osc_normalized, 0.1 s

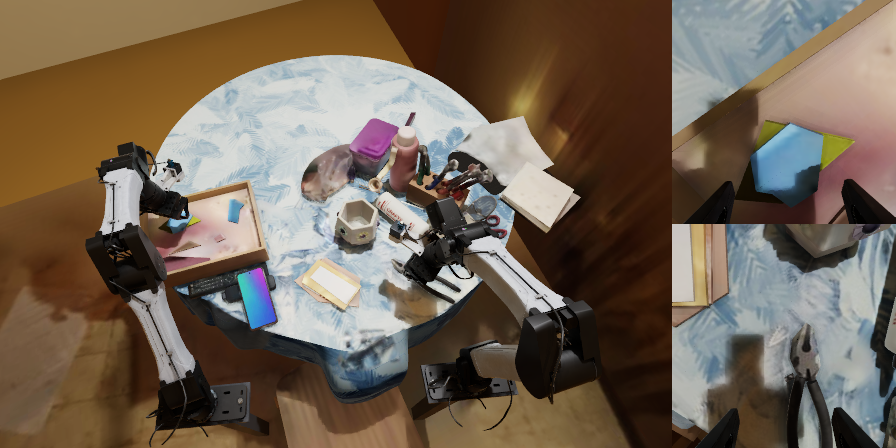R 260 -216 103, 26 30 -92, 75 -66 -1, 65. L 491 416 91, 20 -8 -98, -36 -93 0, 74. Camera -139 -7 942, 54 -3 -84, -9 -100 -2

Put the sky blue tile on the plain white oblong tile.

[0.000, 0.000, 0.000, 0.000, 0.000, 0.000, -0.39, 0.000, 0.002, -0.007, -0.003, -0.004, 0.001, -0.55]
